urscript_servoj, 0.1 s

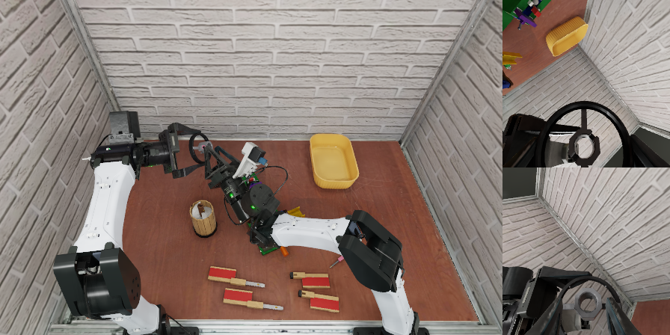R joints 59 120 83 62 24 34, 371 163 354, 78 49 38, 60 -45 -66, 45. L joints 8 89 88 -44 62 -98, 388 206 346, 45 -83 -34, 77 17 62, 80. Camera -131 70 901, 63 0 -77, 0 -100 0
servoj([1.0253, 2.0948, 1.4540, 1.0814, 0.4182, 0.5956]) # right
rq_move(133) # right
servoj([0.1312, 1.5461, 1.5429, -0.7722, 1.0797, -1.7091]) # left
rq_move(36) # left

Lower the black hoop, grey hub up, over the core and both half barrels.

servoj([1.0175, 2.1161, 1.4979, 1.0151, 0.3866, 0.6043]) # right
rq_move(128) # right
rq_move(149) # left
